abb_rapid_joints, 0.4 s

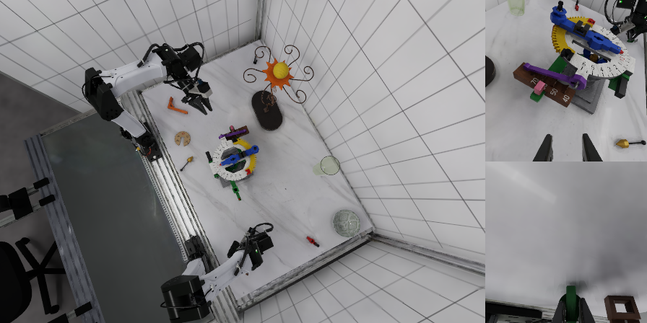R joints -6 89 46 -64 15 -38, 161 -367 27, -32 -23 -92, 58 -82 1, 12. L joints 13 93 77 -71 60 70, 323 227 208, 21 -83 -51, -90 -37 24, 25. Camera 297 -149 976, 8 16 -98, 89 -45 0
T_ROB_R: MoveAbsJ [-6.0,88.9,46.4,-63.6,15.3,-38.4], vmax, fine, tool0;
T_ROB_R: g_MoveTo 12.3;
T_ROB_L: MoveAbsJ [12.7,93.4,77.2,-71.0,59.6,70.5], vmax, fine, tool0;
T_ROB_L: g_MoveTo 25.1;

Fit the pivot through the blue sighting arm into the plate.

T_ROB_R: MoveAbsJ [-6.0,87.1,48.3,-68.0,14.8,-37.9], vmax, fine, tool0;
T_ROB_R: g_MoveTo 0.0;
T_ROB_L: g_MoveTo 24.4;
